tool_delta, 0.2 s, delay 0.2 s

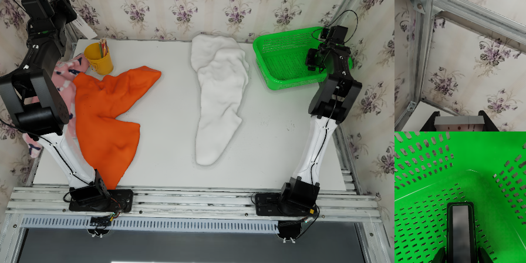R 522 803 765, 15 79 60, 98 -2 -22, 31. L -450 533 752, -16 19 97, 92 -33 22, 36. Camera 839, 1 89 45, 100 -1 0

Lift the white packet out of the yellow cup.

R488498512504499499469 L530511489497509501464
